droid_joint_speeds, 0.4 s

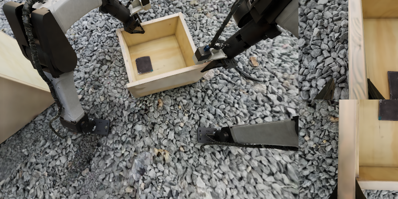R joints 12 97 84 -84 -27 -100, 257 -178 153, -20 43 -88, 93 35 -4, 15. L joints -15 131 113 -49 32 49, 488 89 97, 18 -60 -78, -95 -33 3, 50. Camera 41 -7 557, 19 6 -98, 8 -100 -5

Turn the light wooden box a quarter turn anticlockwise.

[-0.01, 0.00, 0.00, 0.00, -0.01, -0.01, 1.00, -0.01, -0.05, -0.07, 0.03, -0.01, -0.03, 1.00]
